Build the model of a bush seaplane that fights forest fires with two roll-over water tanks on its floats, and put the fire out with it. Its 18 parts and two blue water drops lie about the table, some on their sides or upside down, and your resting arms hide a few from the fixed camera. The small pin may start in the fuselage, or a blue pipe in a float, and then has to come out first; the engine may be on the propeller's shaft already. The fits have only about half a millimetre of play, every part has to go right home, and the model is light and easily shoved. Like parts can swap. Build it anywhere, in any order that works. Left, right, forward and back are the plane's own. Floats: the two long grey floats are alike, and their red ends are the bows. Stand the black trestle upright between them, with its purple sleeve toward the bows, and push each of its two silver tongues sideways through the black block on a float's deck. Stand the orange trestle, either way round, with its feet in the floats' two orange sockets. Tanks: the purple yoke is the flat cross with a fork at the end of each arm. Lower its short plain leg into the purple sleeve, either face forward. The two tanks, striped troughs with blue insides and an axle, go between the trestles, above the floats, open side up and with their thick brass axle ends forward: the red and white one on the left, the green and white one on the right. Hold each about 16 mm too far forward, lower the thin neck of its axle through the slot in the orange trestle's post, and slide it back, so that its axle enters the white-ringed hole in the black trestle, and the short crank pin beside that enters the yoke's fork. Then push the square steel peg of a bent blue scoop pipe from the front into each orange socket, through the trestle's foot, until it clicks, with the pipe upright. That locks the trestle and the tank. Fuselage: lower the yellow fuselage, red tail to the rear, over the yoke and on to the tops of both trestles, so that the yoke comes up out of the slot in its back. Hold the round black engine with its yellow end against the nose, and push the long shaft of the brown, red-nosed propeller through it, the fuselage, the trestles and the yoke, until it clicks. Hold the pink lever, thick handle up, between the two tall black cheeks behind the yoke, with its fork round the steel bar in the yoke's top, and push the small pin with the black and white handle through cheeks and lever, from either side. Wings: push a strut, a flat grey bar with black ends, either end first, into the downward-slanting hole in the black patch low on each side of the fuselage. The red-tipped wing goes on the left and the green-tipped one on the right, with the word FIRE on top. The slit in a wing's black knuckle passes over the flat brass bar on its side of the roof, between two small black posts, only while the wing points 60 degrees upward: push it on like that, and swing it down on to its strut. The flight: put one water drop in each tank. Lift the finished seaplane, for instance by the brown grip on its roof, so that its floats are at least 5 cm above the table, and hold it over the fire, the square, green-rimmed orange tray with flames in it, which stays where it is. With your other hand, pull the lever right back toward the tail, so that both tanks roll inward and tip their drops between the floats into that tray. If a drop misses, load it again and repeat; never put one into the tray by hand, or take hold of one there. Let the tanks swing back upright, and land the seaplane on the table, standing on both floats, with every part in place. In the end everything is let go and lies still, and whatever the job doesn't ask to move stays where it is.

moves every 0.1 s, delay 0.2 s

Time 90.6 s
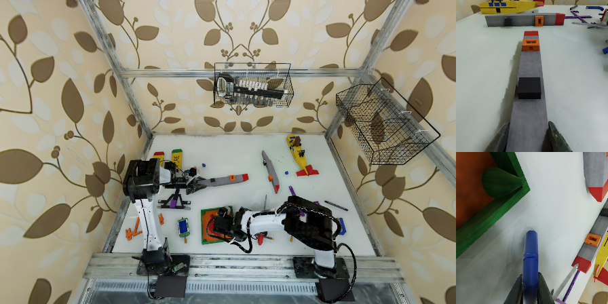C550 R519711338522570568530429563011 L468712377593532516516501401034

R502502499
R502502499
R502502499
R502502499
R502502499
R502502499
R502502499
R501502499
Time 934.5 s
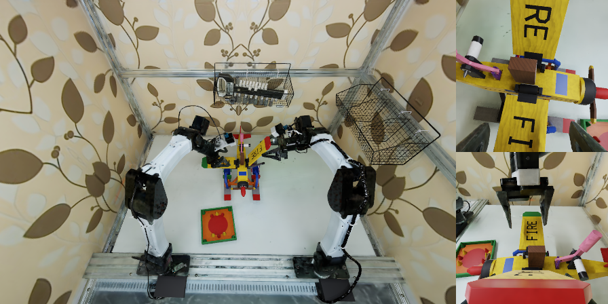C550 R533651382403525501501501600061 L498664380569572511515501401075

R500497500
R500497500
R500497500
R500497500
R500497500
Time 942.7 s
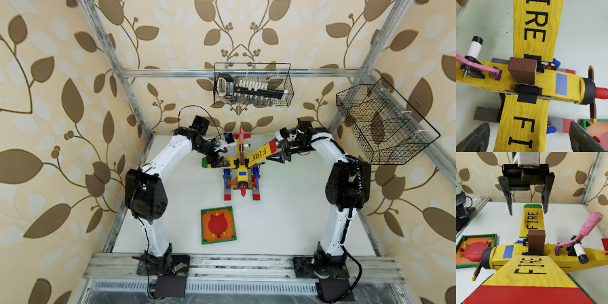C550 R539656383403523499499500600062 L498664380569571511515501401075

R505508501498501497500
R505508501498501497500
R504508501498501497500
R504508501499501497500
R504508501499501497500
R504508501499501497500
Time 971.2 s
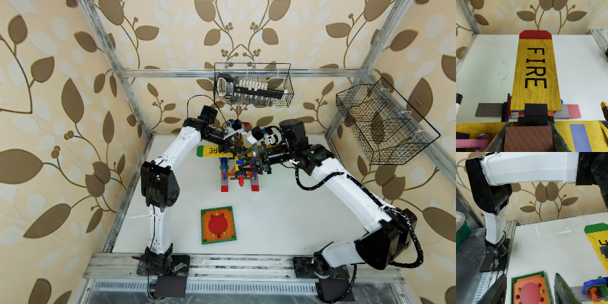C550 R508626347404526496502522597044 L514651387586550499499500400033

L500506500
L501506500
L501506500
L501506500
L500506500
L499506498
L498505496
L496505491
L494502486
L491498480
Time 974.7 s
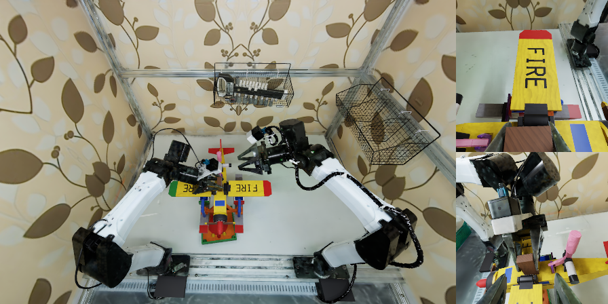C550 R508626347404526496502522597044 L493650339587549500498503400033

L496515482493501503490
L497515484492501503490
L497515487492500503490
L497515490492500503490
L498514490492500503490
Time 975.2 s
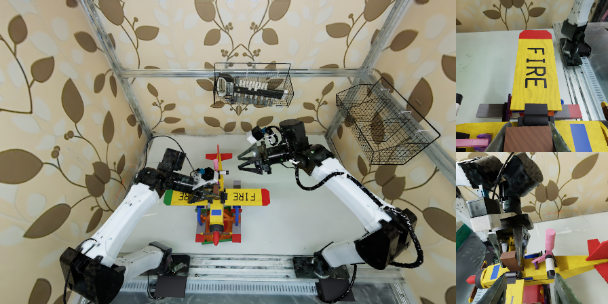C550 R508626347404526496502522597044 L490650330587549499497504400033

L498514491492500503490
L499514494492500503490
L499514493492500503490
L499514493492500503490
L498514493493500504490
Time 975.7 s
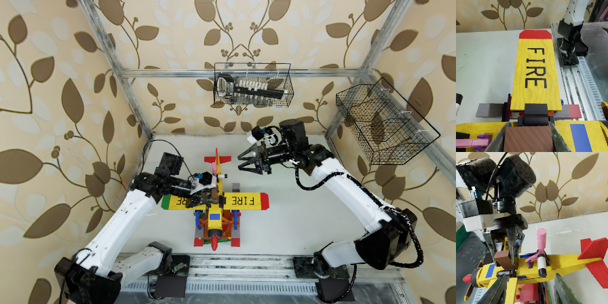C550 R508626347404526496502522597044 L489650327587549500497504400033

L498514493492500504490
L499514495492500504490
L500515497492500504490
L500515499492500504490
L500515500492500504490
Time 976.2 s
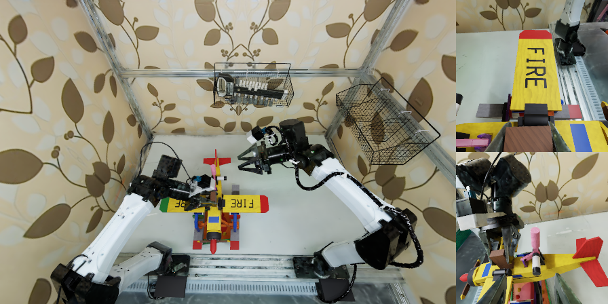C550 R508626347404526496502522597044 L489649324587549499497504400033

L500515500493500504490
L500515501493500504490
L500515501493500503490
L500515501493500503490
L500514501493500503490
L500513501493500503490
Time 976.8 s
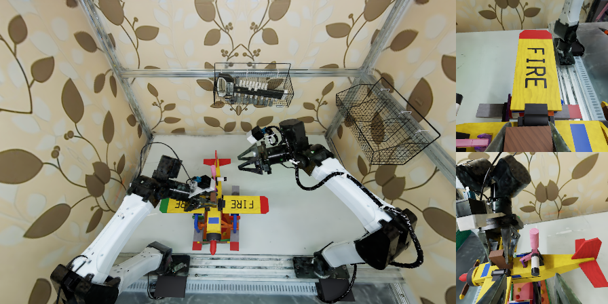C550 R508626347404526496502522597044 L489650324587549499497503400033

L501513501494500503490
L501513501494500503490
L500513501494500503490
L500513502493500503490
L501513502493500503490
L501513502493500503490
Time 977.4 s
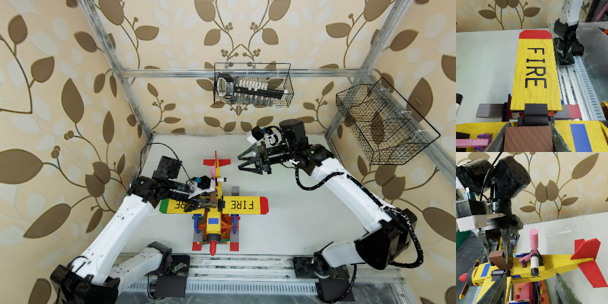C550 R508626347404526496502522597044 L488650324587549499497503400033

L501513502493500503490
L501513502493500503490
L501513502493500503490
R499501501 L500513502493500503490
R497502502 L500513502493500503490
R494505503 L500513501493500503490
R490508503 L501513500493500503490
R488511504 L500513500493500503490
R486512506 L500513500493500503490
R486511507 L500513500493500504490
R486510507 L500513500493500504490
R486508506 L499513500493500504490
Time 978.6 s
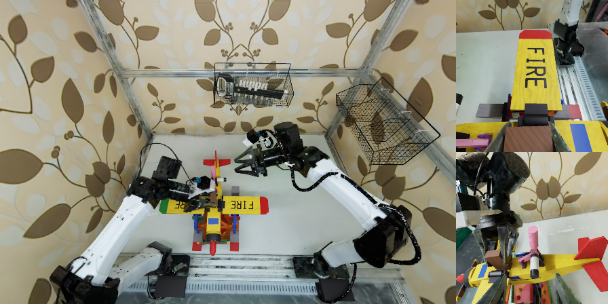C550 R504630346404527494501524597044 L488650323587549499497504400033

R487507506 L499513499493500503490
R487504505 L499513499493500503490
R488503505 L499512499494500503490
R489501505 L500513500493500503490
R490501504 L500514500493500504490
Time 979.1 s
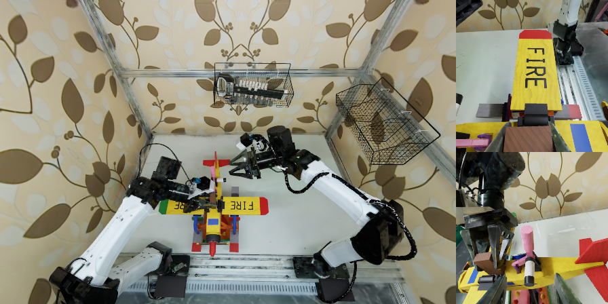C550 R499634347404527494501524597044 L488649323587549499497504400033

R490501504 L500514501493500504490
R490502504 L500514501493500504490
R492502504 L500514501493500504490
R494501504 L500514502493500504490
R496500503 L500514502493500504490
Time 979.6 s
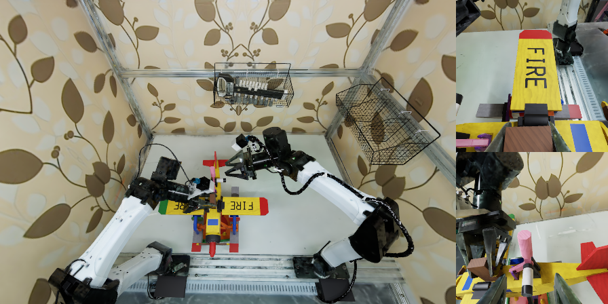C550 R496635347404527495501523597044 L488649323587549499497504400033

R496500503 L500513502493500503490
R497500503 L500512502494500503490
R497500503 L501512502494500503490
R498500503 L501512502494500503490
R498500503 L500512503495500503490
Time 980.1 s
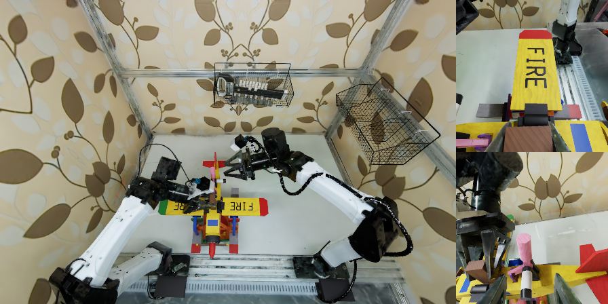C550 R496635347404527495502523597044 L488650322587549498497502400033

R498500503 L500512503495500503490
R498500503 L500512502495500503490
R498500503 L501512502494500503490
R498500503 L501512503494500503490
R498500502 L500512503495500503490
R498500502 L500512503495500503490
R498500502 L500512502495500503490
R498500502 L501512502494500503490
R498500502 L501512502494500503490
R498500502 L500512503494500503490
R499500502 L500512502495500503490
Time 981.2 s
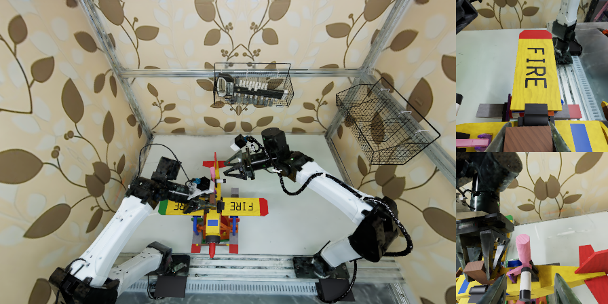C550 R495635347404527496502523597044 L488650322587549498497502400033

L501512502495500503490
L501512502495500503490
L500512503495500503490
L500511503495500503490
L500511503495500503490
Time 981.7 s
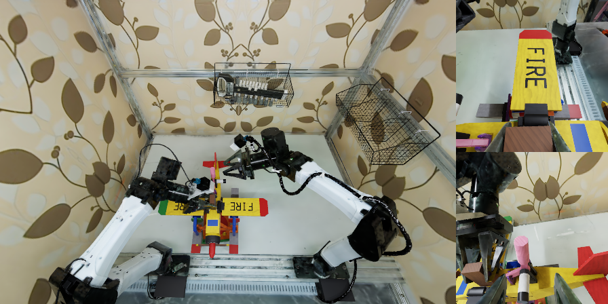C550 R495635348404526496502522597044 L488650322587549498497502400033

R500500500 L501512503495500503490
R499500499 L501512503495500503490
R497500498 L501513503495500503490
R496501497501500500500 L501513503495500503490
R495501496 L501514503495500503490
R495501496502500500500 L501514503495500503490
R495500496 L501514504496500503490
R495499496503501500500 L501514504496500502490
R495499497 L501514504496500502490
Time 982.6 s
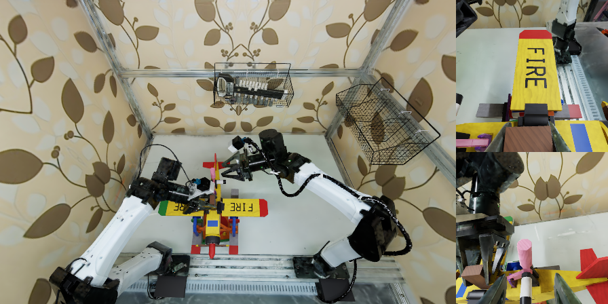C550 R493636346404527496502522598044 L488651322587550498497501400033

R495498498 L501514504497500502490
R495497499 L501512504497500502490
R495498500 L501512504497500502490
R495498500 L501511504497500502490
R494499500 L501512504497500502490
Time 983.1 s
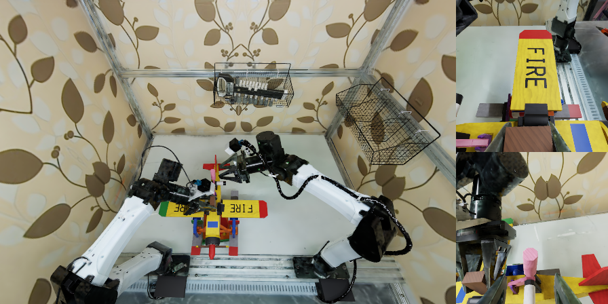C550 R491636345404527497502520598044 L488653322587550497497500400033

R495499500 L501511504497500502490
R496499500 L501511504497500502490
R498498501 L501510504497500502490
R499497501 L501510504497500502490
R499498500 L501510504497500502490
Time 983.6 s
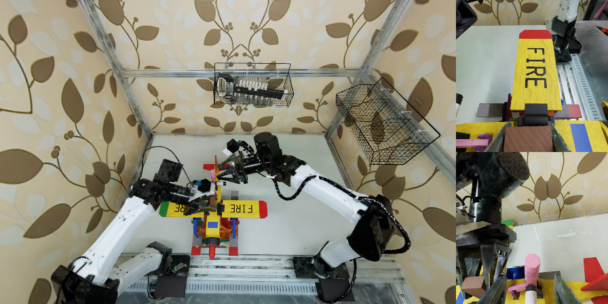C550 R489637345404527497503520598044 L488653322586550497497500400033

R499498500 L501510503497500502490
R499498500 L500509503497500502490
R499498500 L500509503497500502490
R499498500 L501509503497500502490
R499498500 L501509503497500502490
R499498500 L501509503497500502490
L500509503497500502490
R500498500 L500509503497500502490
R500498500 L501509503497500502490
R500498500 L501509503497500502490
R499498501 L501509503497500502490
R498499501499500501500 L500509503497500502490
R495500501 L500509503497500502490
R493502501498500501500 L501509503497500502490
R492503500 L501509503497500502490
R492503500 L501509503497500502490
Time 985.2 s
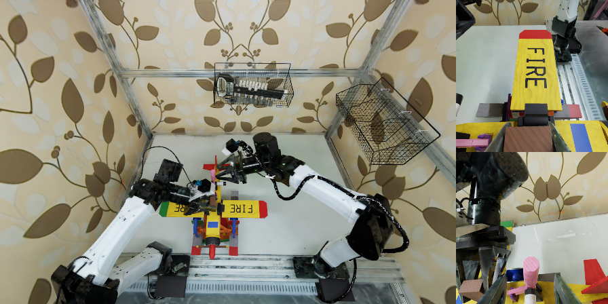C550 R488637345404527497503521598043 L488653322587550497497500400033

R493502500 L500509503497500502490
R494502500 L500509503497500502490
R494502501 L501509503497500502490
R494502501 L501509503497500502490
R495501501 L501509503497500502490
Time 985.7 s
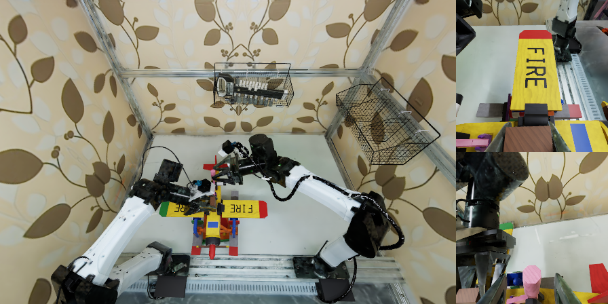C550 R485639345404527496502522598043 L488653322587550497497500400033

R497500501 L500509503497500502490
R498498501 L500509503497500502490
R499497501 L501509503497500502490
R499498500 L501509503497500502490
R499498501 L501509503497500502490
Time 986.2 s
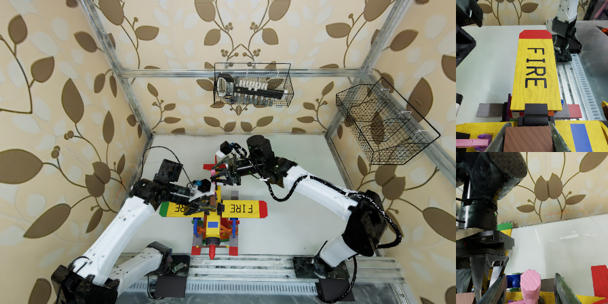C550 R484640345404527496503522598043 L488653322587550497497500400033

R500498501 L500509503497500502490
R500498501 L500509503497500502490
R500498501 L500509503497500502490
R500498501 L501509503497500502490
R500498501 L501509503497500502490
R500498500 L501509503497500502490
R500498500 L500508503497500502490
R500498501 L501508503497500502490
R500498501 L500507503
R500498500 L500506502
R500498500 L500506502
R500498501 L500506502
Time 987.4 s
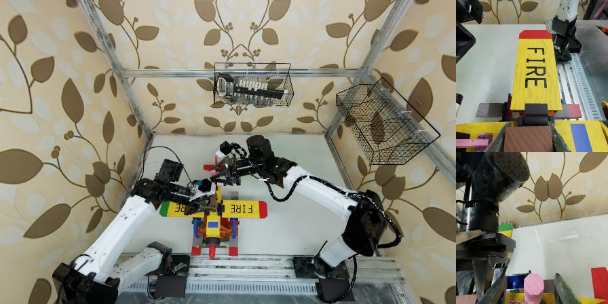C550 R484640345404527497503522598043 L488654322586550496497499400033

R500498500 L500506502
R500497500 L500506502
R500498500 L500506502
R500498500 L500506502
R500498500 L500506502
R500498500 L500505502
R500498500 L500503501
R500498500
R500498500
R500498500
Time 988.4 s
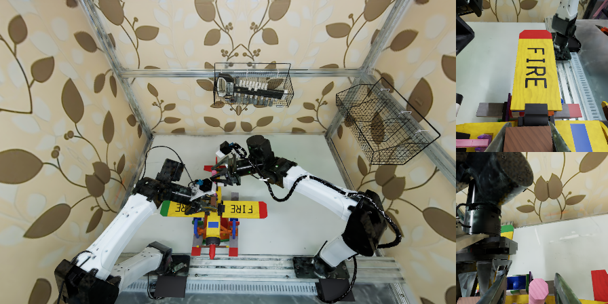C550 R484640345404527497503522598043 L488656323586551495496497400033

R500498501
R500498501
R501498502 L499500500
R501498503
R502498504 L499499500
R502499504
R501500503 L500498500
R501500503 L500498500
R501500503 L500497500
R502500503 L499497500
R502500503 L499496500
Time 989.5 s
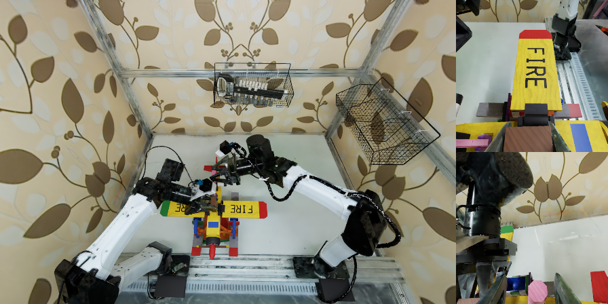C550 R483639345404527497503522598043 L488656323586551495496497400033

R502501504 L499496500
R502500504 L500495500
R502500503 L500495500
R502500502 L499494500
R502501502 L499494500
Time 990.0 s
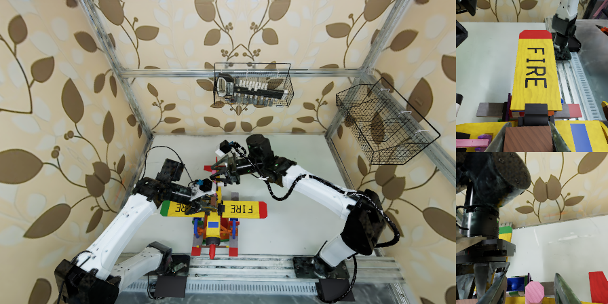C550 R483639346404526497503521598043 L488656323586551495496497400033

R502500502 L499493500
L500492500
L500492500
R501501499 L500492501
R501502499 L500492501
R501502499 L500492501
R501502499 L500491501
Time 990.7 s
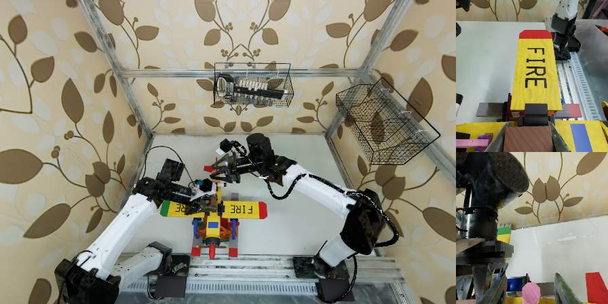C550 R483639347403526497503521598043 L488656323586551495496496400033

R501502499 L500491501
R501502499 L500491501
R501502500 L500491501
R501502500 L499491501
R501502500 L499493500
R501502499 L499497500
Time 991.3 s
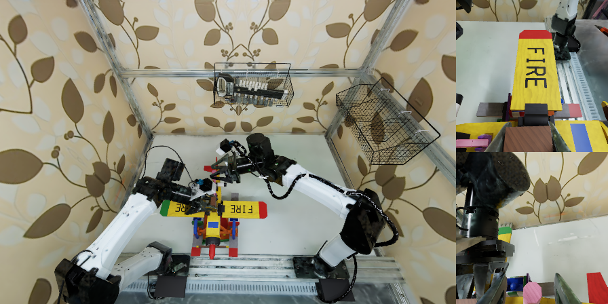C550 R484639347403526497502522598043 L488654323586551495496497400033

R501502499
hold
hold
hold
hold
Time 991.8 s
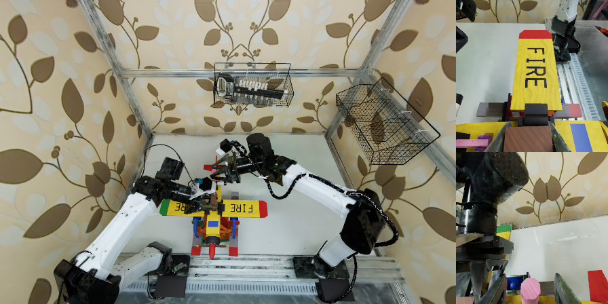C550 R484639346404526497502522598043 L488654323586551495496497400033

hold
hold
hold
hold
hold
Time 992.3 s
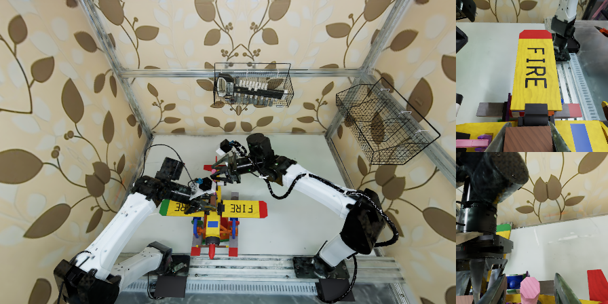C550 R484639346404526496502522598043 L488654323586551495496497400033

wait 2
R500500500499500500460
R500500500499500500460
R500500500499500500478
R500500500499500500485
R500500500499500500485
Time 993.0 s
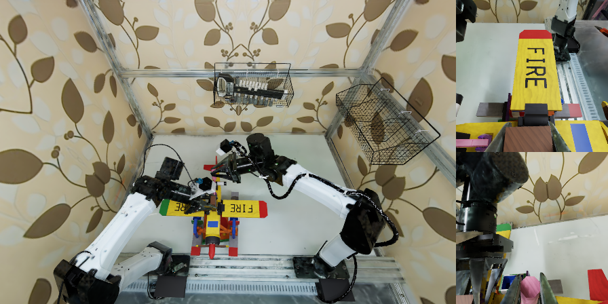C550 R484639346404526496502522598015 L488654323586551495496497400033

R500500500500501500485
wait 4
R500500501497500500490
R500501501495500500490
R500501503491500500490
R500501504487499501490
R499502506485499501490
R499502506484499501490
R499502507484499500490
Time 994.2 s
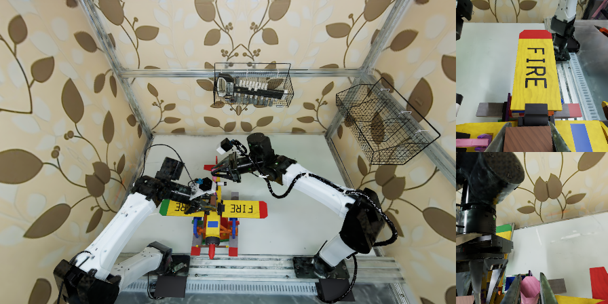C550 R484640347403526494502530595015 L488654322586552495496497400033

R499502506485499500490
R499502506485499500490
R499502506485499500490
R500502506484499501490
R500502506484499501490
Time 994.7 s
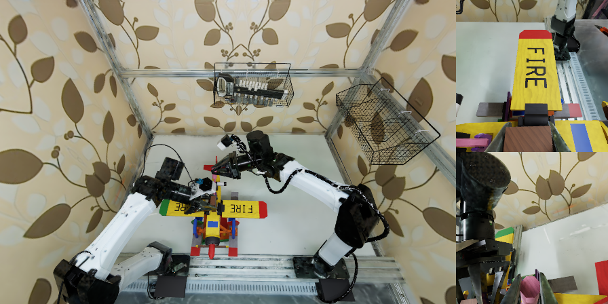C550 R484641350403524490503546589015 L488654323585552495496497400033

R499502506485499501490
R499502506485499501490
R499503506485498501490
R499502506485498501490
R499503506485498501490
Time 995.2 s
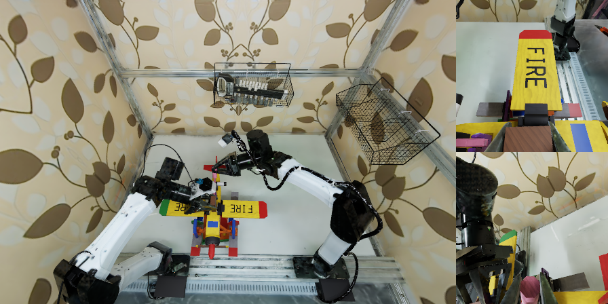C550 R484642351403522487503559580015 L488654323585552495496497400033

R499503506485499501490
R499503506486499501490
R499503505486499501490
R499503505486499501490
R499503505486498501490
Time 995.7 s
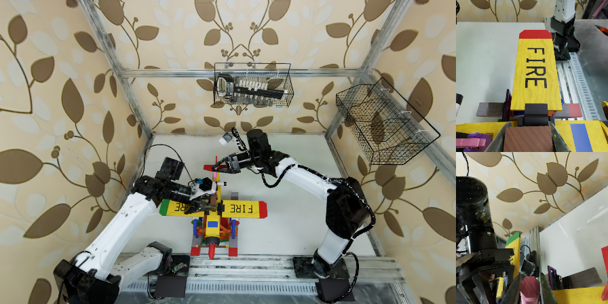C550 R484644354403519483502574567015 L488654323585552495496497400033

R499504504486498502490
R498504504486498502490
R499504504487499502490
R499505503487499502490
R499505503487499502490
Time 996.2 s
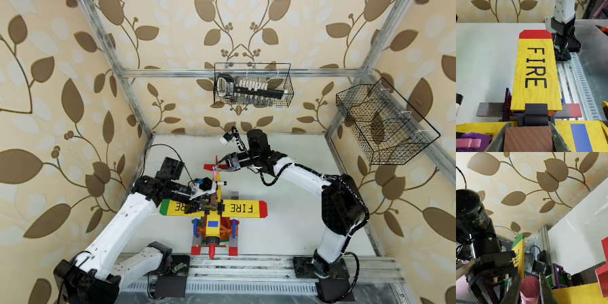C550 R484645355403515480502584555015 L488654323586552496496498400033

R498506503487499502490
R498506503489499501490
R499506503491499501490
R499505502494499501490
R499504502496500501490
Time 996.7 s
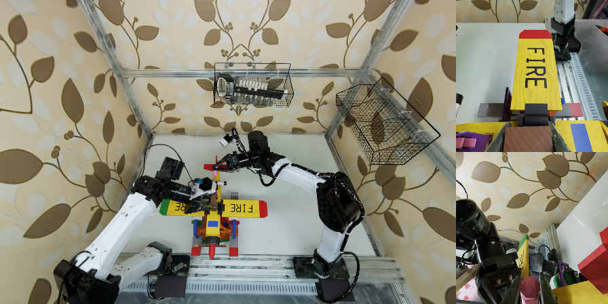C550 R484647356403511478501591541015 L488654323586552496496498400033

R499504502
R499504502
R499503502
R499503502
R499503502
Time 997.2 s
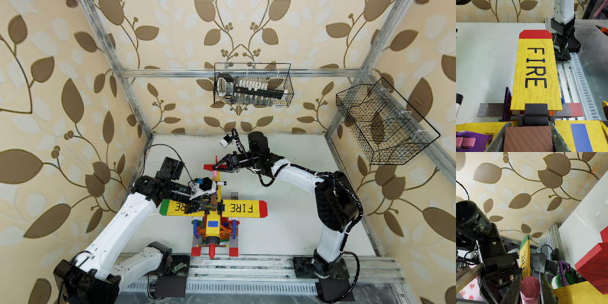C550 R484647356403510477500592539015 L488654323586552496496497400033

R499503502
R499504502
R499503502
R500503502
R500502502
R500502502
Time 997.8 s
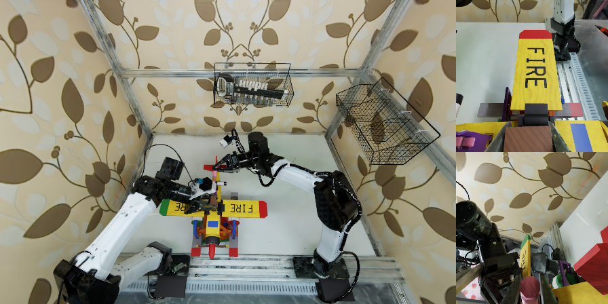C550 R484648356403509476499592538015 L488654323585552495496497400033

R500502502
R499502501502500499490
R499502500505500499490
R498500498509500499490
R498498497513500499490
R499496497516501499490
R500494497518502499490 L501499501
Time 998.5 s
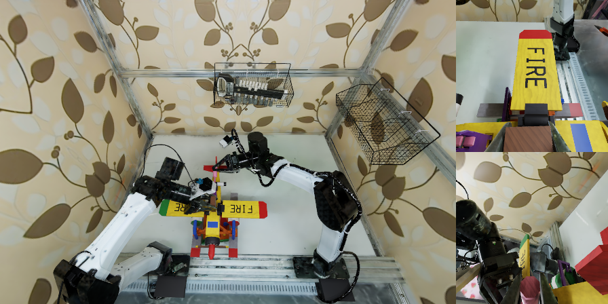C550 R484648356403510476499592540015 L488654322585552495496496400033

R501493498519502499490 L501498502
R501493498520502499490 L501498502
R500493497520502498490 L501498502
R501493497520503498490 L501498502
R501493497521503498490 L501498502
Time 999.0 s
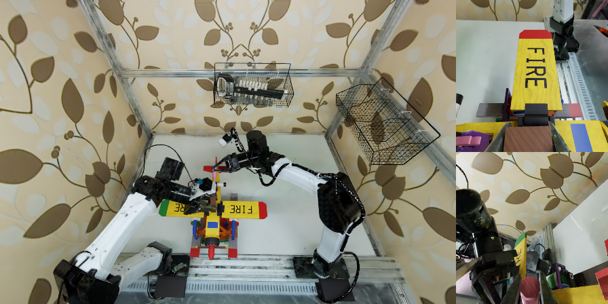C550 R484646354404513477498584554015 L488654322585552495496495400033

R501493497521503499490 L501498502
R500493497521503499490 L501498502
R500493497520503499490 L501498502
R500493496520503498490 L501498502
R500493496521503498490 L501498502
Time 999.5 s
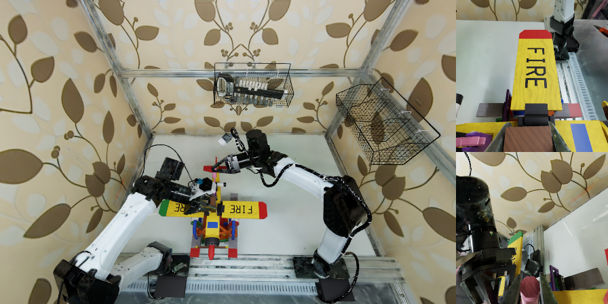C550 R484644353403517480499573568015 L488654322585552495496495400033

R500493496521503498490 L501499501
R500493495521502498490 L501499501
R500494495521502498490
R500494495521502498490
R500495495521502499490
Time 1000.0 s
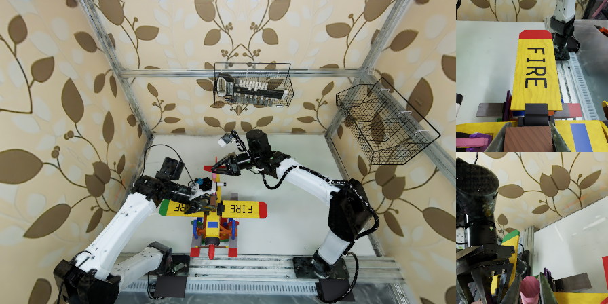C550 R484642351403521485500558582015 L488654322585552495496496400033

R500495494521502499490
R499496493521502499490
R499497492521502498490
R500498491520502498490
R500498491520502499490
